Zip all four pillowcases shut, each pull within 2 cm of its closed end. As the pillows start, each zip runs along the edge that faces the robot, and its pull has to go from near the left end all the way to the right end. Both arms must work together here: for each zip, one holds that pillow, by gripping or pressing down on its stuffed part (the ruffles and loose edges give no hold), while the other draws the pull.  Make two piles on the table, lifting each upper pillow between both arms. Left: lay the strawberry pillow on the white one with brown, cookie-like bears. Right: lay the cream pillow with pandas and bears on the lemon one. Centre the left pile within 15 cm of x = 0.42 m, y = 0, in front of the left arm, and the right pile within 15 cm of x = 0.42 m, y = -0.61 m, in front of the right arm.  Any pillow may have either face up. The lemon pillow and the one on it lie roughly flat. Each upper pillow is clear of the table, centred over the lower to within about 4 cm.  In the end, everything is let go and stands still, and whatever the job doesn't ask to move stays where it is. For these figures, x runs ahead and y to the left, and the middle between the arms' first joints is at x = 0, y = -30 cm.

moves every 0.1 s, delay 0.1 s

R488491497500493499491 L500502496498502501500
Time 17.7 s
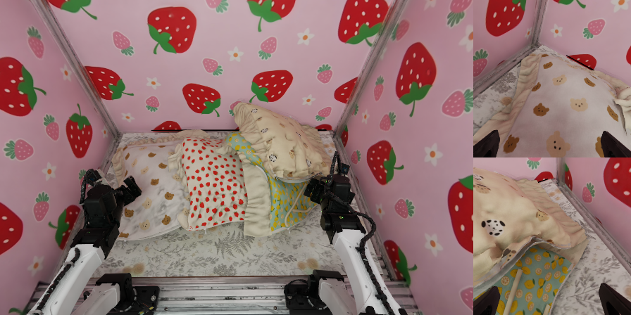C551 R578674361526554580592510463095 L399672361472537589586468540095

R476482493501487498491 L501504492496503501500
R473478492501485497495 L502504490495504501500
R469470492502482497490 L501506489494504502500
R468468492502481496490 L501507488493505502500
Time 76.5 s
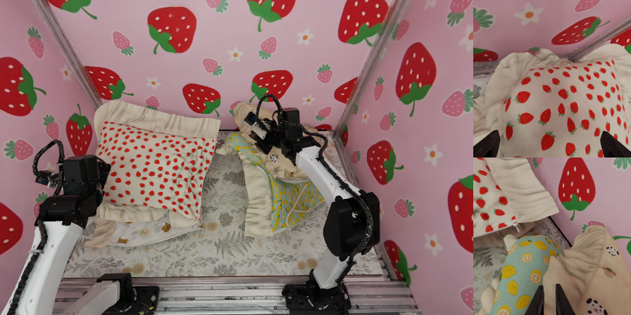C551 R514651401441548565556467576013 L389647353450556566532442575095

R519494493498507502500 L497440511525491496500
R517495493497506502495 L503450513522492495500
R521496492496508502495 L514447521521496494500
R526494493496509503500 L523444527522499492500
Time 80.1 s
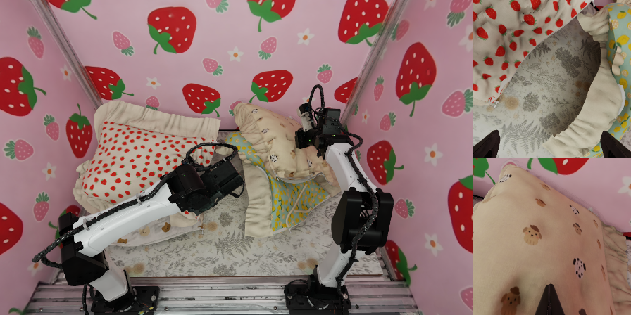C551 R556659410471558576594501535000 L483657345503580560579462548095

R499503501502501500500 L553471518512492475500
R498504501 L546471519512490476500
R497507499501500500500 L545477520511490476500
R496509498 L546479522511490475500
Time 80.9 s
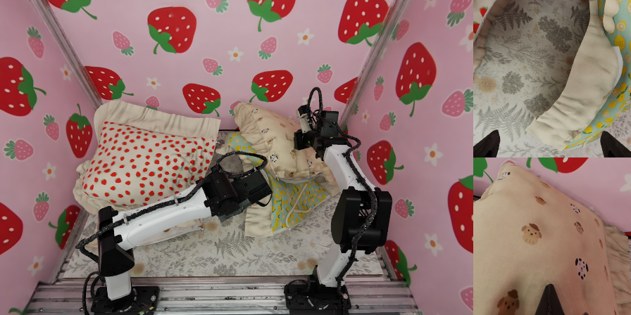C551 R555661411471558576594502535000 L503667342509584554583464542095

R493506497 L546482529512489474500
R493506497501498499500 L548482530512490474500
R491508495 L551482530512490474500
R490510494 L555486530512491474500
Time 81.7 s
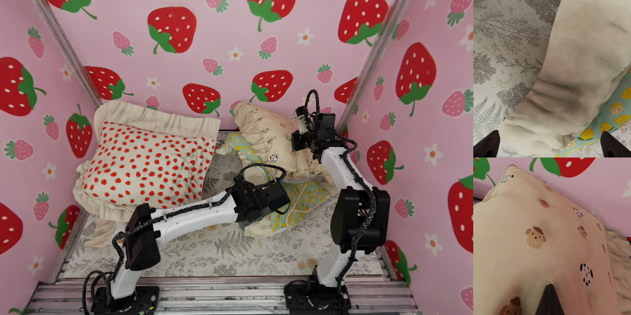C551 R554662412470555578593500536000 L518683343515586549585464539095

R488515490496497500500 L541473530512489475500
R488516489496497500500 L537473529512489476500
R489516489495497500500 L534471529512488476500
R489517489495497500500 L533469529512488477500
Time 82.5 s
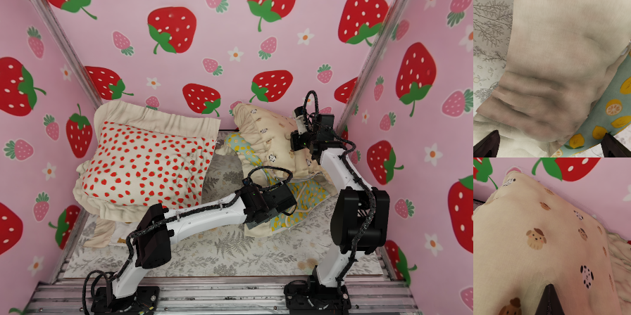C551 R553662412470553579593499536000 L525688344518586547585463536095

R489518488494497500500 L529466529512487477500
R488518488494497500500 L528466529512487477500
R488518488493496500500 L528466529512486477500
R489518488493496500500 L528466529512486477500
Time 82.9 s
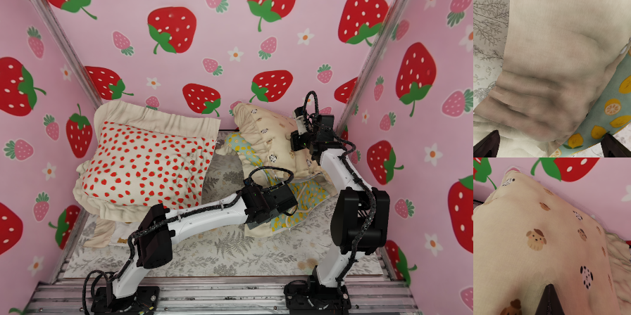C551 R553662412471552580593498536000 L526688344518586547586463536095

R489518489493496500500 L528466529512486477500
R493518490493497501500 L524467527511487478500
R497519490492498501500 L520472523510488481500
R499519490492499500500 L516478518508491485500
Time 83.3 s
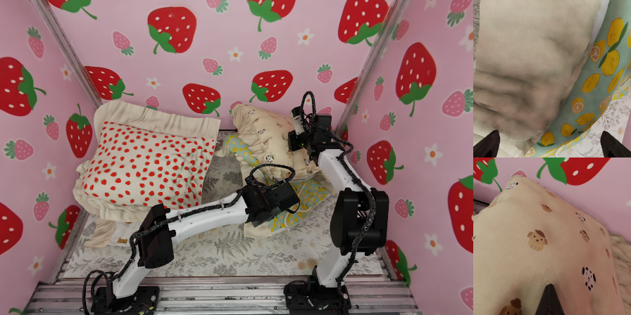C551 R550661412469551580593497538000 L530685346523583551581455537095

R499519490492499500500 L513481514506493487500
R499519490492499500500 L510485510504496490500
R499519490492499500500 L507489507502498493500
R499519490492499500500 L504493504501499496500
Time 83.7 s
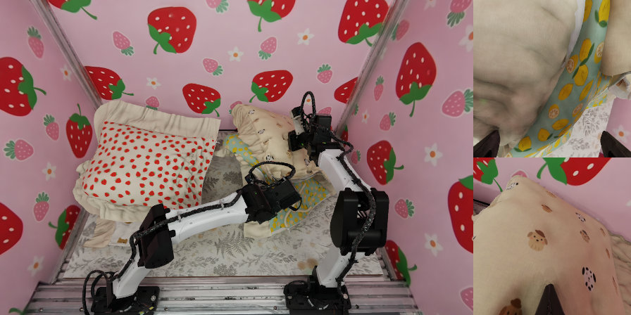C551 R550661412469551580593497538000 L533681350527578557574445540095

R499519490492499500500 L501495502
R499519490492499500500 L500496501
R499519490492499500500 L500497499
R499519490492499500500 L500498499
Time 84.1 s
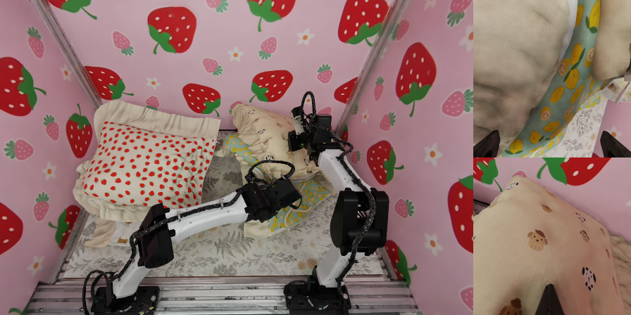C551 R550661412469551580593497538000 L534680351528576558572443540095

R499519490492499500500 L499498499
R499519490492499500500
R499519490492499500500 L499500499
R499519490492499500500
R499519490492499500500
R499519490492499500500
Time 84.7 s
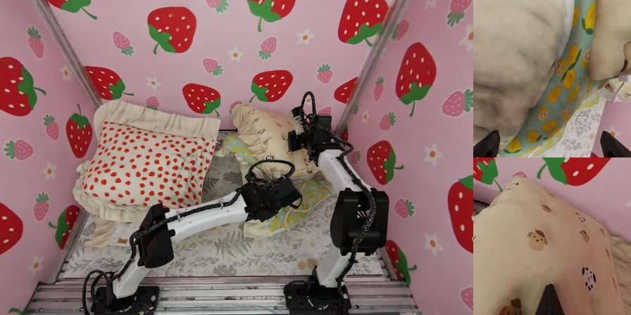C551 R550661412469551580593497538000 L534680351528576558571443540095

R499519490492499500500
R499519490492499500500
R500519490492499500500
R499519490492499500500
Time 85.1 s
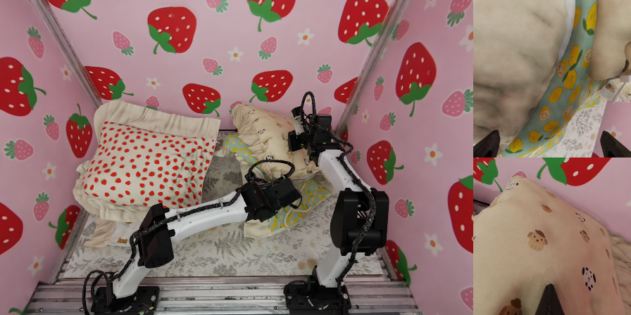C551 R550661412469551580593497538000 L534680351528576558572443540095

R499519490492499500500 L503509506500500498500
R499519490492499500500 L505515511500499496500
R499519490492499500500 L506520513500499495500
R499519490492499500500 L506524513499499496500
R500519490492499500500 L508523510499500497500
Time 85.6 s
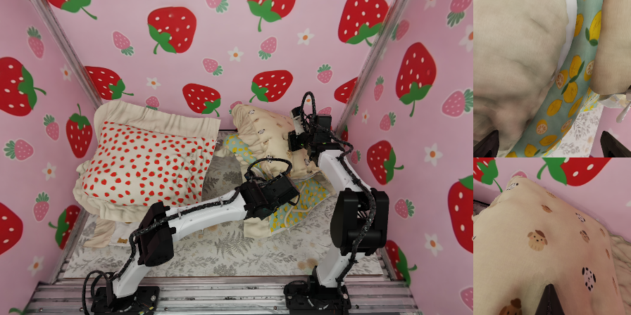C551 R550661412469551580593497538000 L534682354530575558570441541095

R499519490491499500500 L509521508
R499519490491499500500 L508525506499501499500
R499519490491499500500 L506528504
R499519490491499500500 L505531504
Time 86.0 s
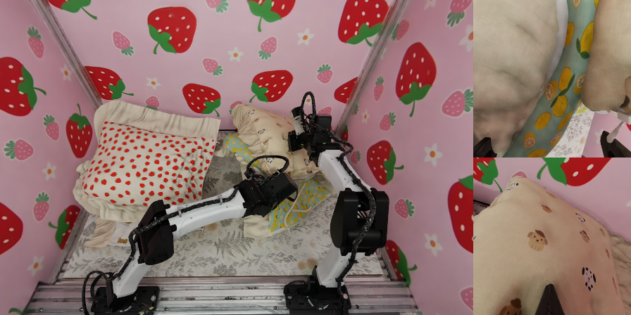C551 R550661412469551580593497538000 L536681357534573559566437540095

R499519490491499500500 L504533504498500503500
R499519490491499500500 L504533504498500503500
R499519490491499500500 L504533504498500503500
R499519490491499500500 L504529503499500503492
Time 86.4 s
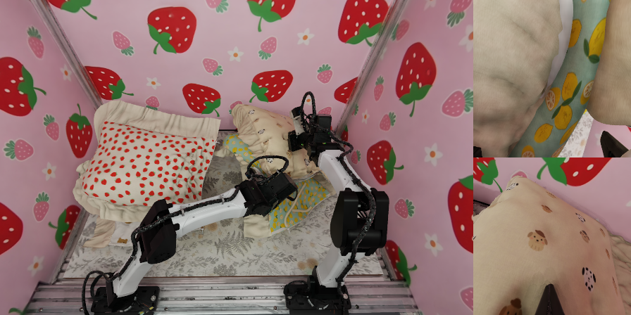C551 R550661412469551580593497538000 L536683358534573559566437540095

R499519490491499500500 L503526502499500503492
R500519490491499500500 L502524501499500503484
R499519490491499500500 L502523501499500502484
R499519490491499500500 L503521501499500502484
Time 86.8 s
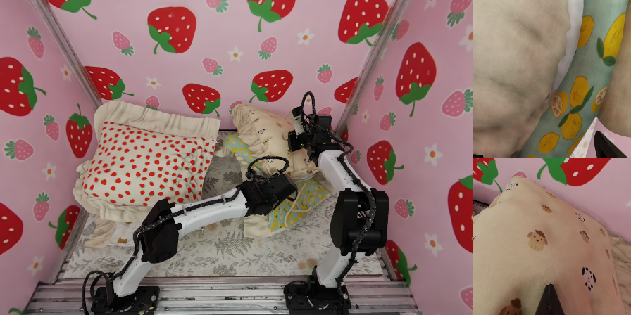C551 R550661412469551580593497538000 L536685358533574559567438541078

R499519490492499500500 L505519502500500500484
R499519490491499500500 L506517503500500499484
R499519490491499500500 L507515503500500499484
R499519490491499500500 L507515503500499498492
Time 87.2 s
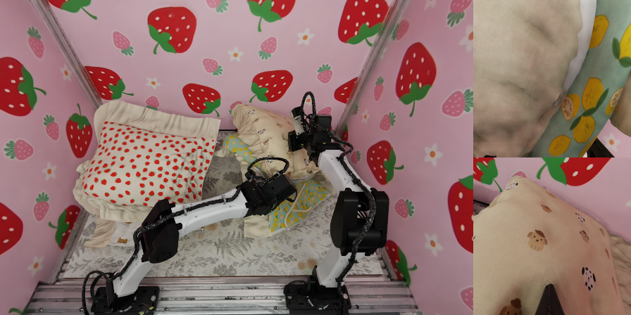C551 R550661412469551580593497538000 L535686358532575558569440541066

R499519490492499500500 L507515503500499498492
R499519490492499500500 L507515503500499498492
R499519490492499500500 L507515503
R499519490491499500500 L507516503
R499519490491499501500 L507515503
R499519490491499500500 L507515503
R499519490491499500500 L507515503
R499519490491499500500 L507515503
R499519490491499500500 L507515503
R492516486491499501500 L503511498500499497490
R485513482491499501500 L498507493500499496490
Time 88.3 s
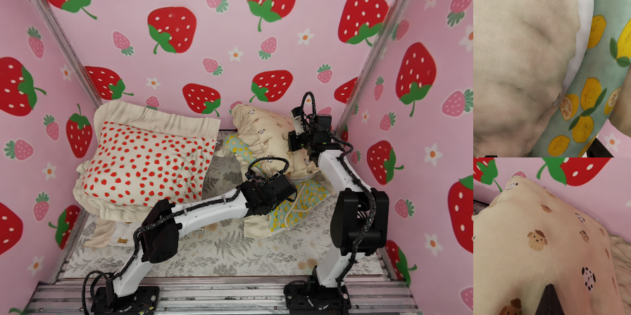C551 R550661412469551580593497538000 L535686358532575558569440540065

R479510479491499500500 L494506488501498493490
R475508476491499501500 L491504485501497491490
R476507475491499501500 L491506480500496488490
R479506476492501501500 L490507478500496485484
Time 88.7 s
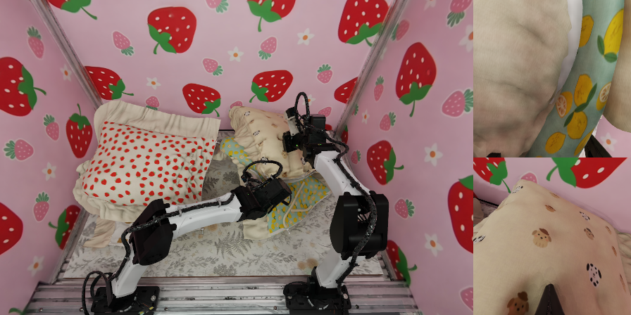C551 R542659408467551579592497540000 L532687357535570563564434538062

R495502469492502500500 L494506478498497487492
R511498462493504499500 L499504480497498489484
R526493458494505499500 L503502481496499491484
R526494469496505499500 L504501481496499492492
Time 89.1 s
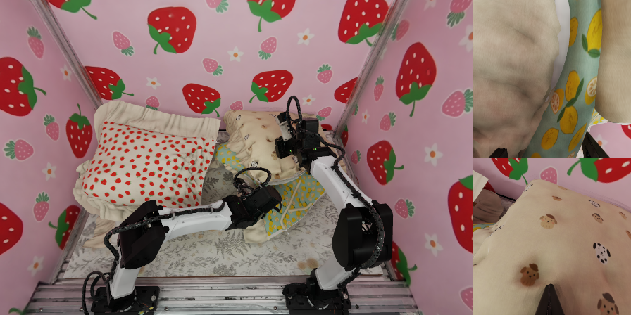C551 R537660396464557574590501544000 L528689356538565566557427538059

R527490473499504497514 L504501480496500492492
R525486473502502496506 L504502480496500492492
R526482468504501495500 L504502479496500491490
R525483466504499493500 L504501479496500491490
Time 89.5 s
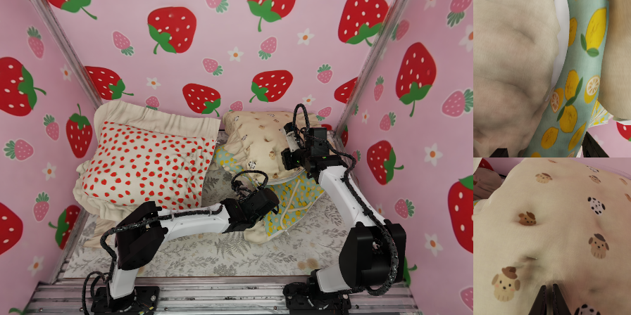C551 R543663384466564568590503542002 L527690356539562568554425538059

R523486467505498491507 L504501478495501491490
R522491467504497490507 L504501478495501491490
R518491479505498492500 L505500478495502493490
R518490480505498491506 L505500477495502493490
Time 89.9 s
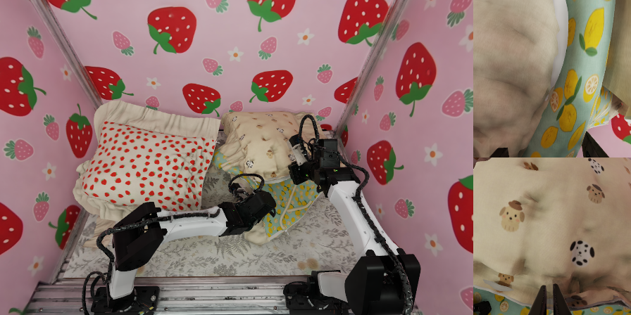C551 R547664372467569565589500546008 L526691355540560569550422538059

R519492478505497490506 L505500477495502492490
R521495470505496489500 L504501476495502492490
R519490480506498491500 L506500476495502492490
R518491480506497491507 L506501475494503492490
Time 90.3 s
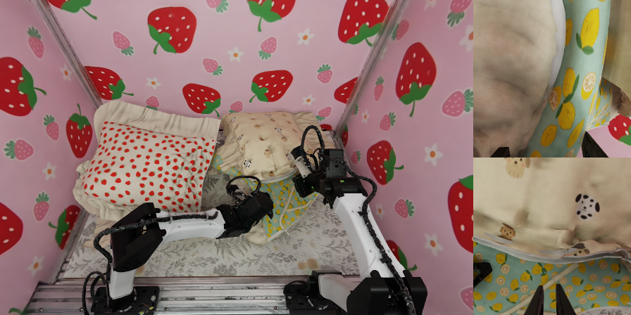C551 R550668362469574560586495550013 L525691355541557571547420537058

R518493478505497490507 L507501474494503492490
R521498470503496489500 L507502474494503491490
R517493480505497491500 L508502474494504493490
R517495479504497491507 L508502474494504493490
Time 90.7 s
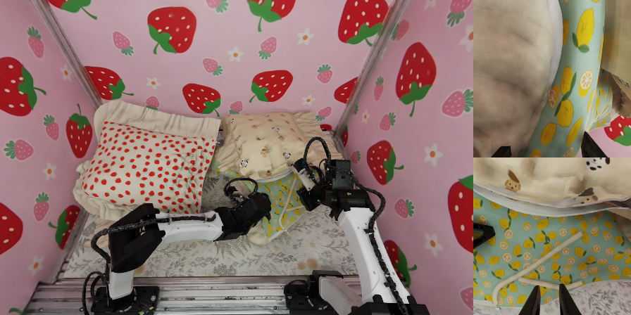C551 R553670351472577557583490554020 L524692355542555572544418537057

R517499476503496490507 L508502474494504492490
R519502469502496489500 L507502473494504492490
R515496480504497491500 L507501474494504493490
R510501481504497491500 L507501474493504492490
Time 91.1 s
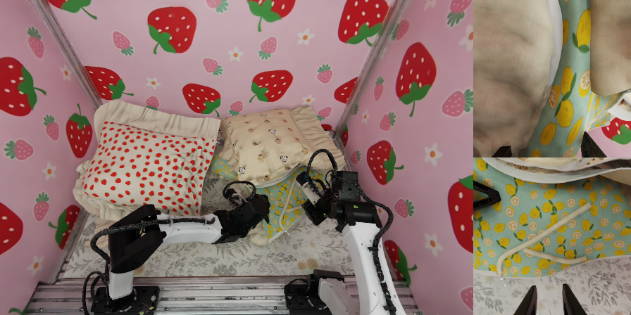C551 R557673340475581553579486559026 L524693354543552574541416536056

R507508480504497490500 L506501474493504491490
R507511480503498490500 L506501474493504491490
R503513482504498490500 L506501474493503491490
R499514486505499490500 L506500473493503490490
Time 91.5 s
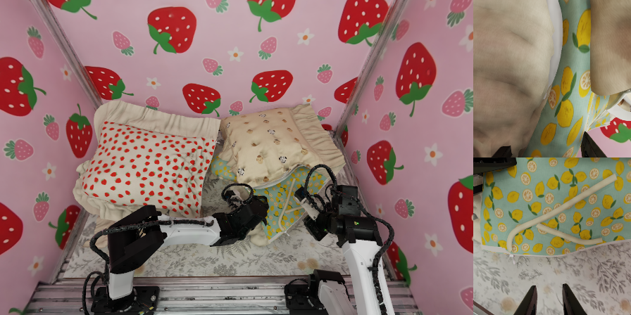C551 R556680330477584549575483563026 L524694354544550574540415534056

R498516490504500491500 L506500473492503490490
R499517491505503492500 L506500473492503489490
R500514494506505493500 L506500474492502488490
R500512496507506494500 L507500474492502488490
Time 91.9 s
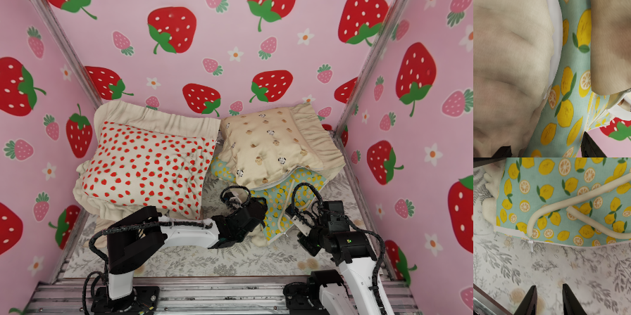C551 R552689322479587544569481570026 L523694353545548575538414533056

R503502504508508496500 L508499475491502488490
R504499507509509497500 L508499475491501488490
R504498508509508497500 L508499476491501488490
R501499507509507498500 L508499476491501488490
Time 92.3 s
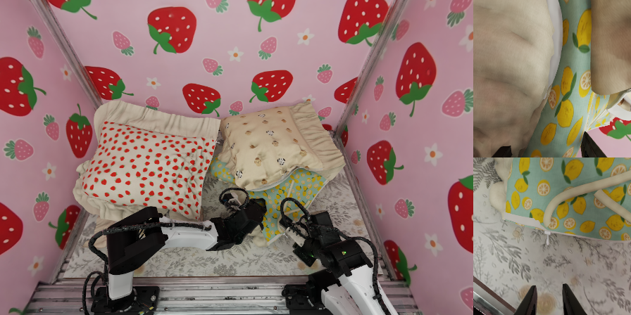C551 R550696317483589542566479572026 L523695352546547575537413531056

R501497508509507499500 L508499476490501488490
R502494510509508500500 L508499476490501488490
R502493511509508500500 L508499477490501488490
R501492511509507500500 L508499477490501488490
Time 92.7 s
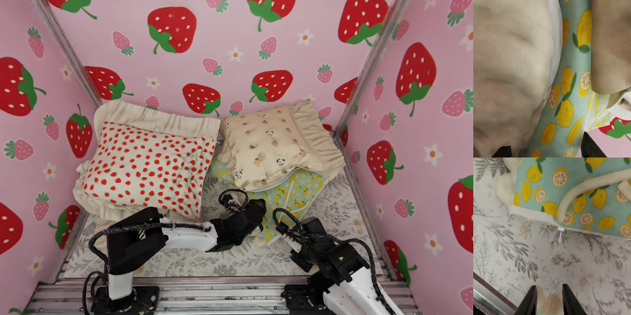C551 R549699315485590541565478573026 L522695352546546576536412531056

R500493511509506501500 L508499477490501488490
R500493511509507501500 L508499477490501488490
R501491512509507502500 L508498477490501488490
R501489514509506502500 L508498477490501488490
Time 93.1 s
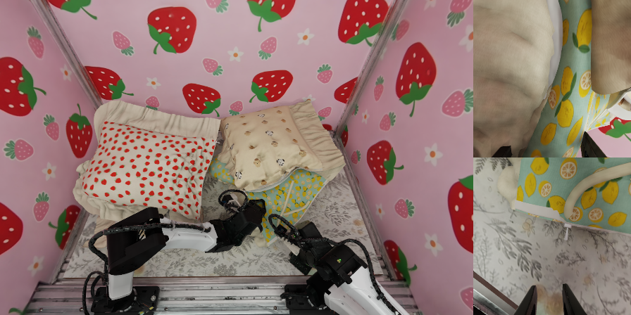C551 R549702313486590541564477573026 L522695352547545576536412531056

R501487515509507502500 L508498477490501488490
R500487515509506502500 L508498477490501488490
R501487515509506502500 L508498477489501488490
R500487515509505503500 L508498477489501488490
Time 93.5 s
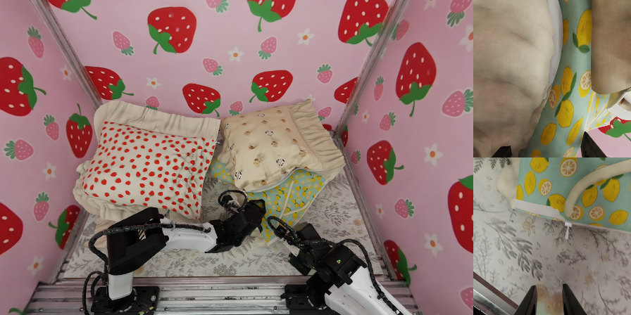C551 R549702313488590542566476571026 L522695352547545576536412530056

R499487514508504503500 L508498477489501488490
R498488512507503503500 L508498477489501488490
R498490509505502502500 L508498477489501488490
R498492506503501502500 L508498477489501488490
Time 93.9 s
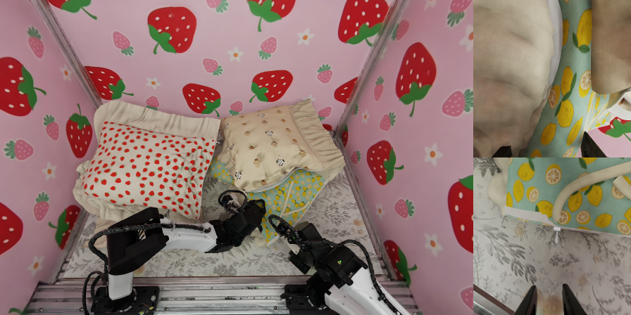C551 R549700315488588546568473569026 L522695352547545576536412530056

R498494504 L508498477489501488490
R499497502 L508498477489501488490
L508498477489501488490
L508498477489501488490
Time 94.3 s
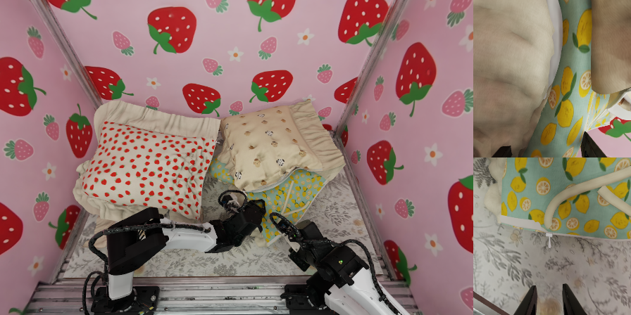C551 R549699317488587549570473566026 L522695352547545576536412530056

R499500498 L508498477489501488490
R499500498 L508498477489501488490
L508498477489501488490
L508498477489501488490
R500501498 L508498477489501488490
L508498477489501488490
L508498478489501488490
L508498477489501488490
R495508507502502498500 L507499481490501489506
R490514515503504496500 L507499484491501490500
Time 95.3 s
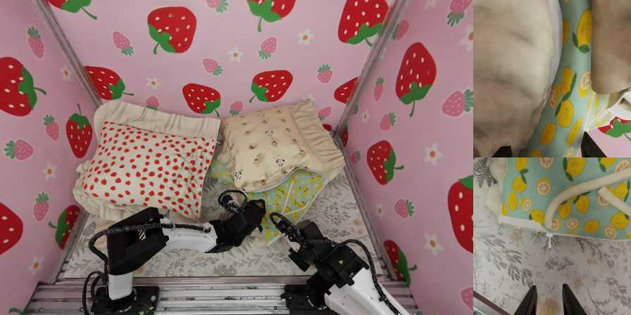C551 R549698317487587548569473567026 L522695352547545576536412530056

R488518519504506496500 L507499485491501490500
R493521520503508496500 L506500488492501491500
R497517519505508499500 L505500490492501491500
R498514517505506501500 L505501491492501492500
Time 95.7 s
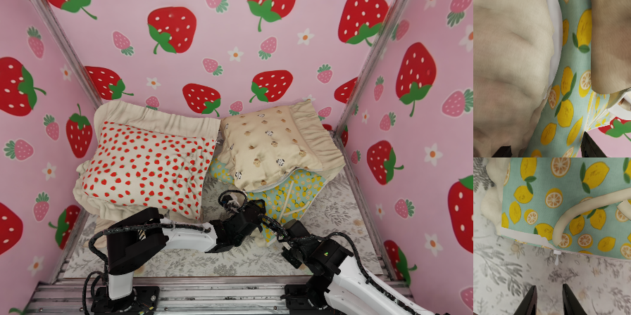C551 R545703321492587548568469566026 L522695352547545576536412530056

R499513514505505501500 L505501492493501492500
R501511510503504500500 L506501492493501492500
R502511508502503499495 L506501493493501493500
R503512507502503499495 L506502494493501493500
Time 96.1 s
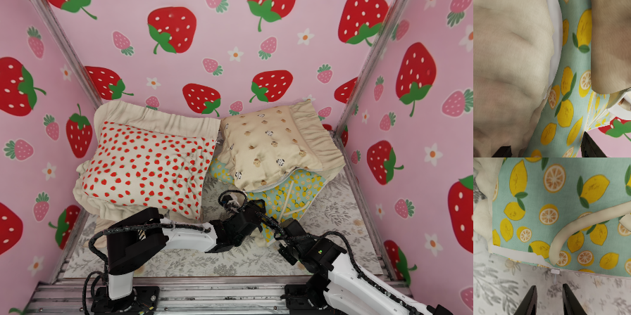C551 R543705324491586551570469564025 L522695352547545576536412530056

R504514507501502498495 L505502496494501493500
R504515506 L505502497494501494500
R503513505 L505502498494501494500
R502510503500501499495 L505502498494501494500
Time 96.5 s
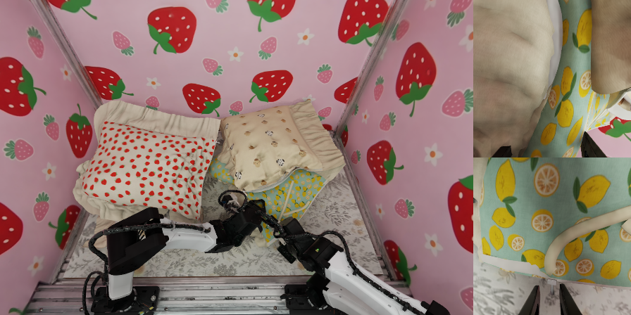C551 R543707326492585552571468563020 L522695352547545576536412530056

R503508502500501499495 L505502498494502494500
R503508500500501499495 L505502498494501494500
R503508499 L505502498494501494500
R503509498 L505502498494501494500
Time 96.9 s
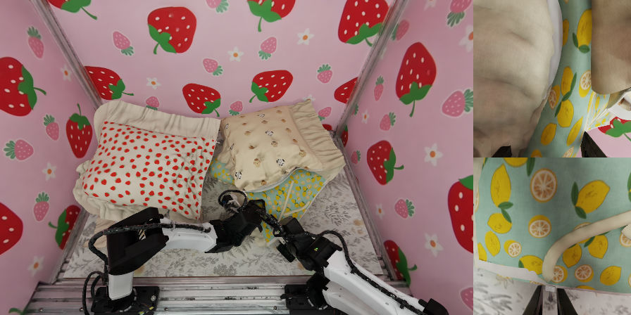C551 R543708327492585553571468563014 L522695352547545576536412530056

R503507499 L505503497494501494500
R502504500 L505502497494501494500
L505502498494501494500
R501500500501501500495 L505502498494501494500
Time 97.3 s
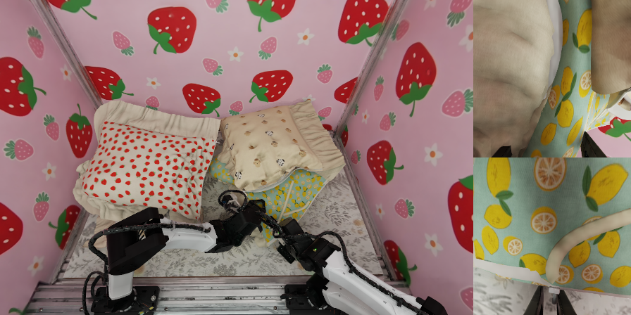C551 R544710326493585552571468563014 L522695352547545576536412530056

R502500500500501500495 L505502498494501494500
R502500500500501499495 L505503498494501494500
R501500499500500500495 L505502498494501494500
R501500499500500500495 L505502498494501494500
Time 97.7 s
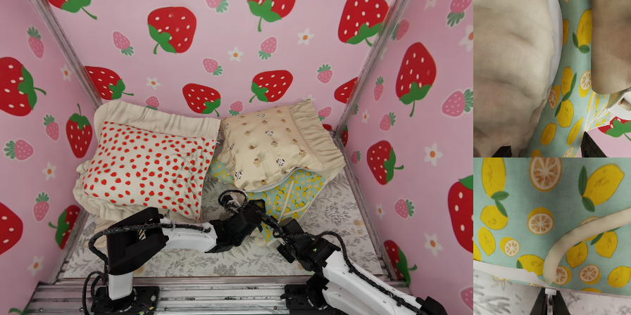C551 R544710327494585552571467562004 L522695352547545576536412530056

L505502498494501494500
L505502498494501494500
L505503497494501494500
R500500499500500500506 L505503497494501494500
L505502498494501494500
L504503498494501494500
L505503497494501494500
L505503498494501494500
L504503498494501494500
L504503497494501494500
L504503497494501494500
R511495509 L504503497494501494500
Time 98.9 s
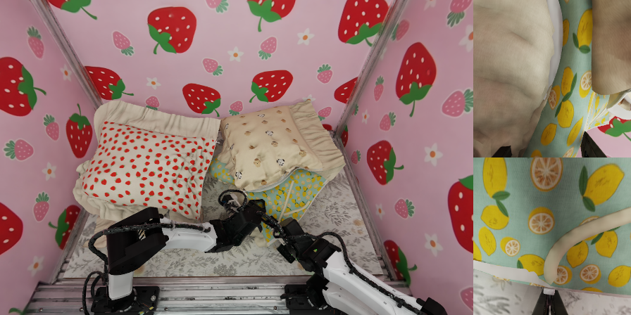C551 R544710326493585553571467562004 L522695352547545576536412530056

R521490519 L504503497494501494500
R528485527 L504503497494501494500
R530484528500497499500 L504503497494501494500
R522488521499495497500 L504503497495500495500
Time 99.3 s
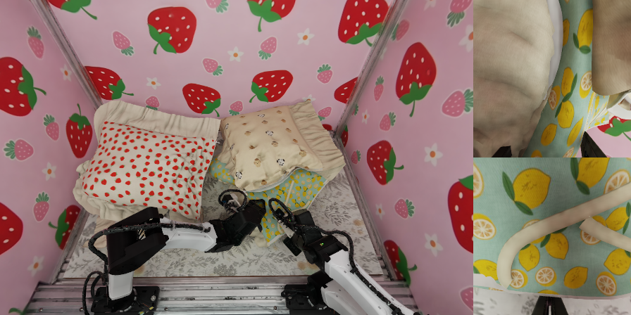C551 R550706332493584554574469559004 L522695352548545575536412530056

R522487522500494497500 L503503497495500495500
R524486524500494497500 L503504497495500495500
R524486524500494497500 L503503497495500495500
R525484526501494497500 L502504497495499496500
